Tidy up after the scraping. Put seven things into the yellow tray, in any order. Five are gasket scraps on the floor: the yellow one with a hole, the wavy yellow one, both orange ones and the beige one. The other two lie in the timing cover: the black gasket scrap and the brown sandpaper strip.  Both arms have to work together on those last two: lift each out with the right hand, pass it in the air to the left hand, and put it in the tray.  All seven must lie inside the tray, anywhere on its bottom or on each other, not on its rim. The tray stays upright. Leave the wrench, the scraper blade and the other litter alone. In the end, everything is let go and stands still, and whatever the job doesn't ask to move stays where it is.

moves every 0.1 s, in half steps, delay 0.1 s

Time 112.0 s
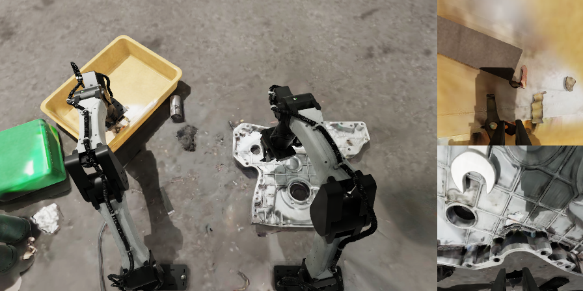C567 R539695319482597483539491408016 L408714361489597523563489577011

L489492515510504499515
L490488517510504499515
L490484517510504499512
L491484515510504497500
L491486513508504499500
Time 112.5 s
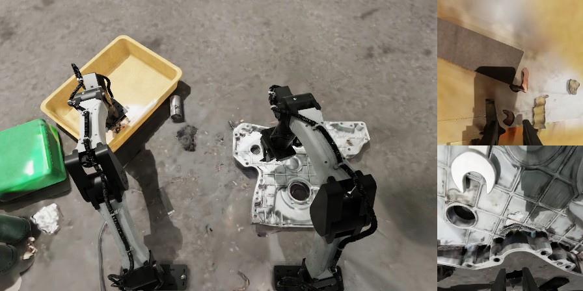C567 R539695319482597483539491408016 L408715362489597524564489576024

L493486511508502499500
L497486510506502501500
L501488508
L501488506
L502490504
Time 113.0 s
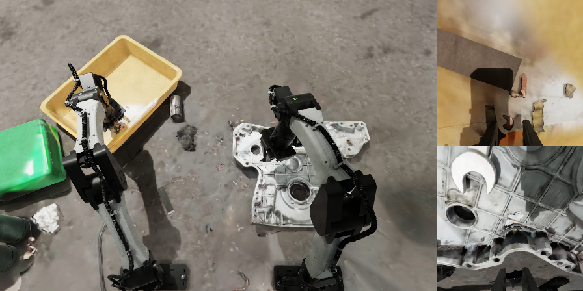C567 R539695319482597483539491408016 L407715362490596526564486575024

L502490504
L500490504
L500490502
L500490502
L502492502
L500492502
L500494500
L498494500
L500496500
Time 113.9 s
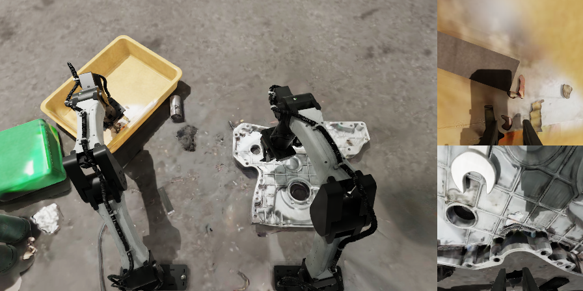C567 R539695319482597483539491408016 L407714363490596527565486575024

L500496500
L500496500
L500496498
L500496498
L498496498
L498496498
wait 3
R484494502501496508490 L502470498
R465488505503494514490 L504444496
R447482509504490520490 L513418489506506497500
R432476514505488527490 L522404480511512495500
R422476515507486531490 L535412469517524490500
R415480510505484533490 L544434464521534486500
R411486508503482532490 L543458470528540485490
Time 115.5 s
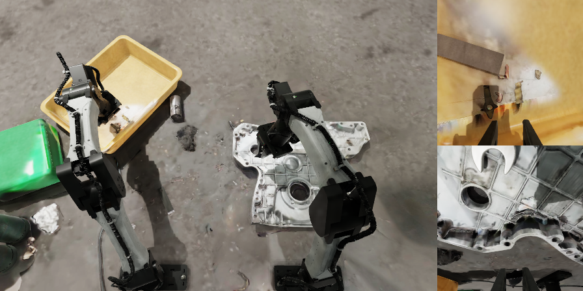C567 R533691322474596487542499409015 L410698361493593535569479570024

R410488512505484533490 L538466482535542487490
R410492514505484533490 L537462491543542490495
R410492514505484533490 L541454496549544491500
R410492516507484535490 L544446500553544493500
R408490517507484535490 L544444498557542495500
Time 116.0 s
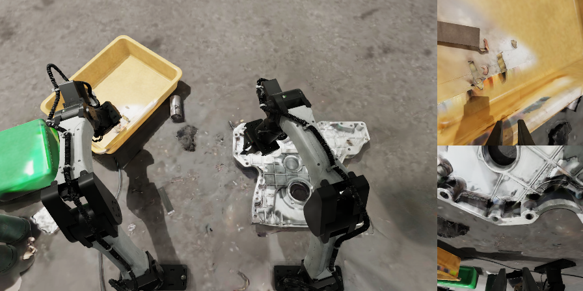C567 R521688323461591488548509412015 L417692352509585551579462548015

R408490515509484535490 L547448496557540497500
R406490517509484535490 L549450495558540500500
R406490515511484535490 L551448491550534501500
R406490517511484535490 L556448485544528500500
R406488517511484537490 L560446480532520501500
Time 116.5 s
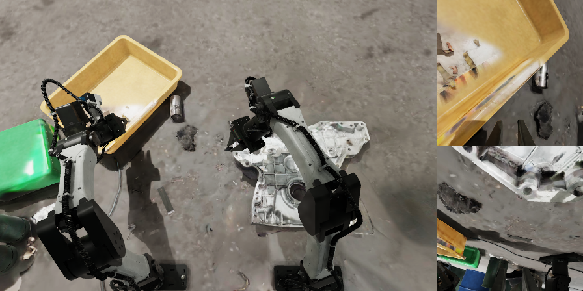C567 R509686325448585490551521416016 L426685346522569569585451521015

R406488519511484537490 L567450472522514500500
R404488519511486537490 L571458469514510499500
R404486517511486535490 L578470463508508497500
R404484517513486537490 L574482459504504496500
R404482517513488537490 L568490456
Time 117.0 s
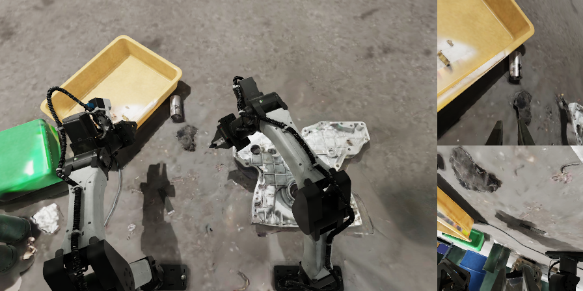C567 R496684327436577491552534422016 L439675337527560575587451509015

R404482519513488537490 L564494456
R404486517511488537490 L562494458
R404490513509488535490 L562498458
R410490512509490535490 L558504459494494497500
R427490509507490529490 L541512470492494497500
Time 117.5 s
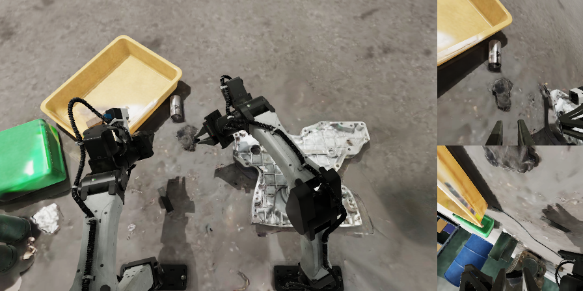C567 R483682330425566494549549428016 L454670328529557577587451505015

R437494506505490527490 L532518477490492497500
R443502503502492522490 L528524483490492499500
R446504501502492520490 L532526483490494499500
R448506497500490518490 L526522484492496499500
R454510494498490516490 L517520490492494499500
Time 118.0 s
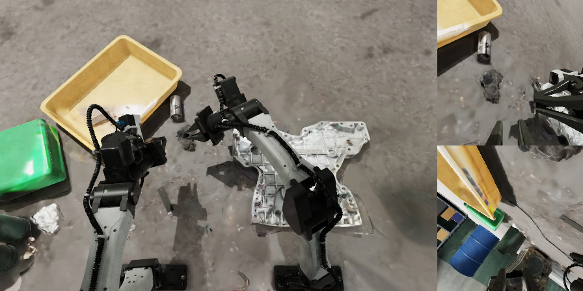C567 R477679333420559497545557432016 L461670323528558577587450505015

R458512494499490514490 L512524497492494499500
R460510494499492514490 L510528503492496499500
R460506494499490514490 L509530507494496499500
R459508492498490516490 L511530511494496499500
R459510492499490514490 L513528515
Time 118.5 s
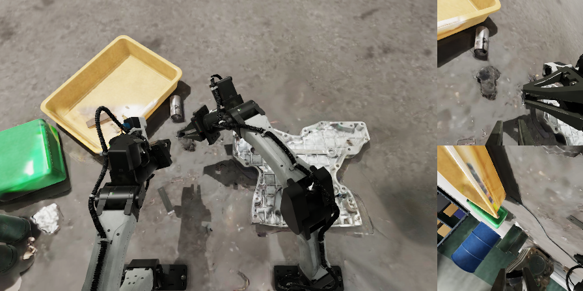C567 R473679334417556497543560433016 L465671322528559576586450507015

R463508492499490514490 L508522517
R469510489499492512490 L502520518
R471510489497492510490 L500520516
R473512489497492510490 L500520516
R473508487497490510490 L503520514
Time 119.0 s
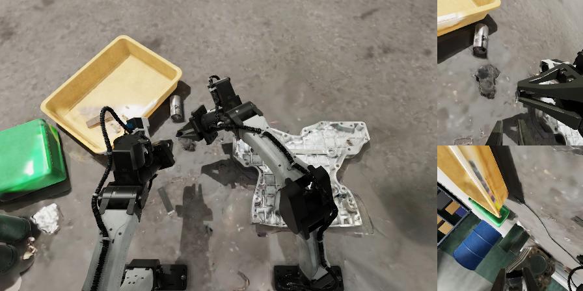C567 R472679334416554497542562434016 L466671322528559576586450508015

R477510490497492508490 L503520514
R487510493498494504490 L501516510
R496504498 L499508508
L500500504
hold
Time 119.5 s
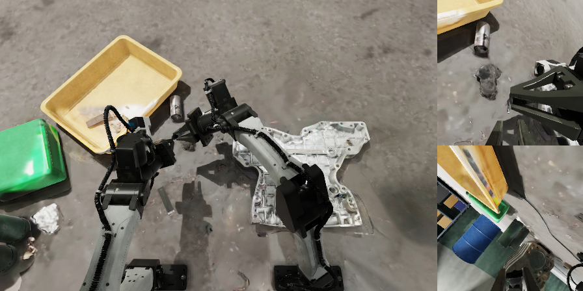C567 R468680332414551493543562434016 L466674324527560575586450509015

hold
hold
hold
L501510506
L503516510
L503516512
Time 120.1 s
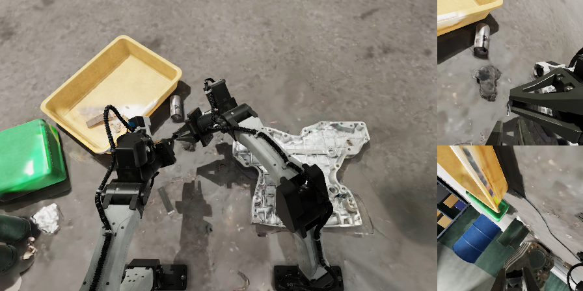C567 R468680332414551493543562434016 L466674324527560575586450509015

L503512512
L503504514
L505504515
L503504512
L503506512
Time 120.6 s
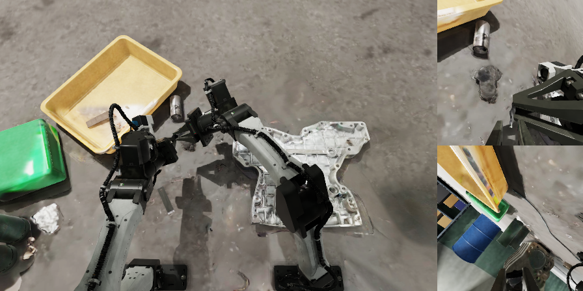C567 R468680332414551493543562434016 L467677327527561575586450509015

L503506512
L501504510
L501500506
hold
hold
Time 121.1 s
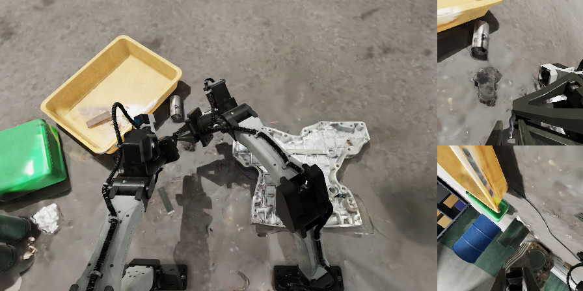C567 R468680332414551493543562434016 L468678328527560575586450509015

hold
L498498502502500500486
L500500502502500500486
L498500500
hold
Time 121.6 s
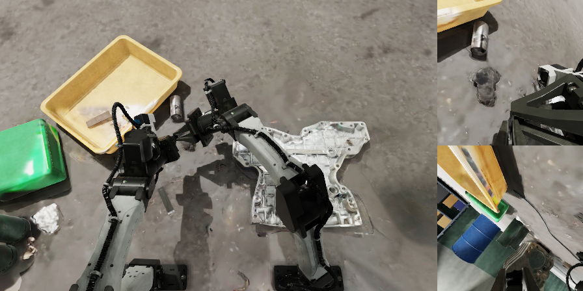C567 R468680332414551493543562434016 L468678328528560575586449509004

hold
hold
hold
hold
hold
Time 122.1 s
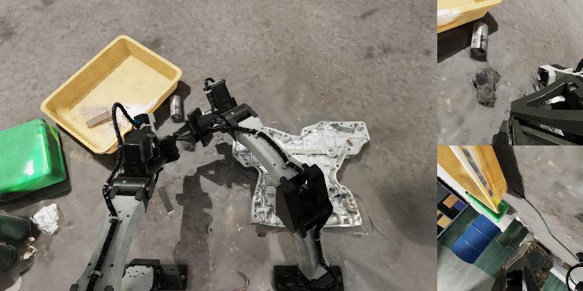C567 R468680332414551493543562435016 L468678328528559576586449509004

R500498500500502500516
R500500500500500500516
R500500500500500500514
hold
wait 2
R523494508500500502514 L484498519496496500497
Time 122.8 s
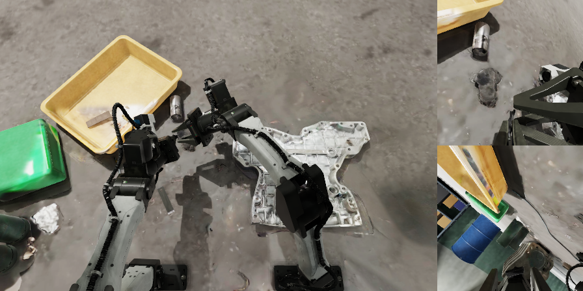C567 R468680332414551493543562435031 L467679328527560576586450509004

R547488515500500500514 L468500539490490497497
R569482513500500502522 L454500560488486497497
R585476512500500502515 L443498569486482497497
R589470496502498504508 L443500567484480494497
R586462478502494504500 L444502565482480494497
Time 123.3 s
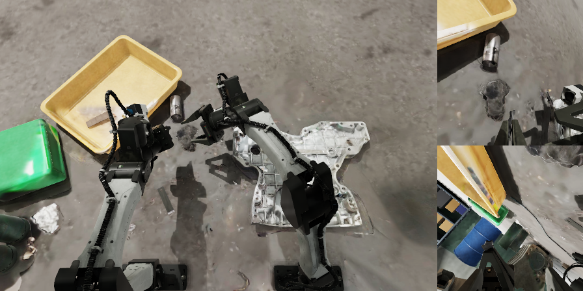C567 R478681337415553495542561432059 L461679338522563575585451517004

R584454460503492506500 L444508563481478492497
R585450452503492506500 L442512561481476492497
R585454448501492506500 L440516559481476492497
R583458448501492506500 L440520559481474492497
R571466447499492506500 L440522559481474492497
